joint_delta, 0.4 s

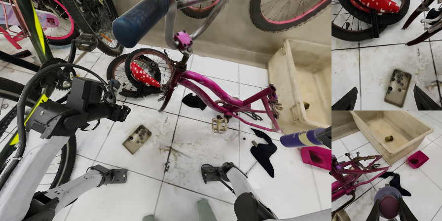R joints -46 62 113 -90 9 4, 115 -460 429, 44 -65 -62, -81 -58 4, 25. L joints -22 73 83 -67 0 0, 285 196 273, 52 -21 -83, -37 -93 0, 82. Camera 54 0 725, 43 -2 -90, -2 -100 1

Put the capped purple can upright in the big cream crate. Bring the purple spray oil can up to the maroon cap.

R420575542584458467475 L500500500500500500501
